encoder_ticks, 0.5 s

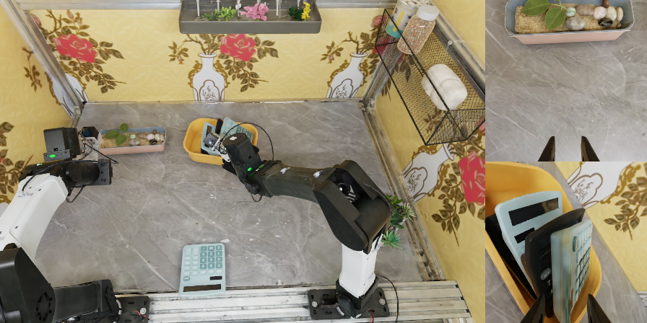R joints 41 109 65 10 25 -32, 433 -24 121, 85 17 -51, 50 -58 64, 37. L joints 9 77 54 -35 5 8, 338 344 149, 57 0 -82, 0 -100 0, 23. Camera -108 -15 829, 57 -4 -82, -4 -100 2
2516,3290,2787,2161,2330,1679,37,2151,2922,2667,1654,2110,2136,23

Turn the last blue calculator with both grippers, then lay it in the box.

2558,3154,2720,2067,2354,1687,38,2151,2922,2667,1654,2110,2136,22
